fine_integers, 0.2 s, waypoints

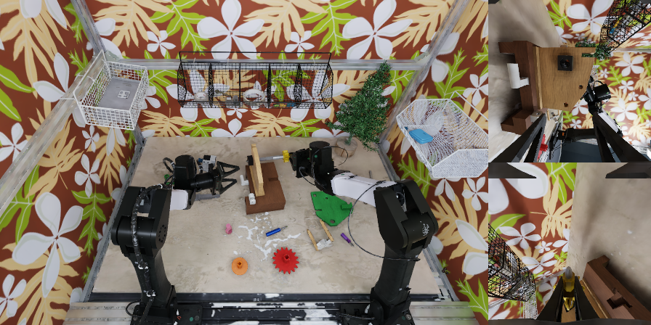R 520 -104 143, 81 36 -46, -46 -8 -88, 14. L 417 113 159, 36 -92 -16, 5 -15 99, 63. Camera -125 85 874, 64 -1 -77, -1 -100 0
51964,-10447,14282,-16954,12487,-6375,1381,41722,11307,15876,17135,3163,2775,6270

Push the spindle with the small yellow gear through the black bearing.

51707,-8413,14400,-16893,12279,-6021,0,41721,11307,15877,17140,3164,2755,6274
